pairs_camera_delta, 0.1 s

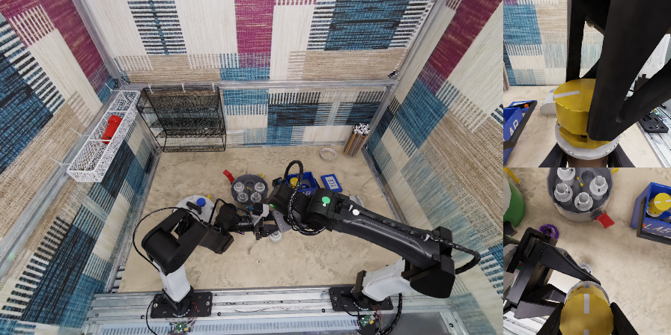R 103 158 717, -17 20 96, 91 -33 23, 42. L 100 189 759, 100 -5 -4, 1 78 -63, 36. Camera 882, -1 -63 -78

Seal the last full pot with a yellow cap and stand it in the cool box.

R: position x=+0 y=+0 z=+0 rotation rx=+0.0 ry=+0.1 rz=+0.1 grip=-15 | L: grip=-3
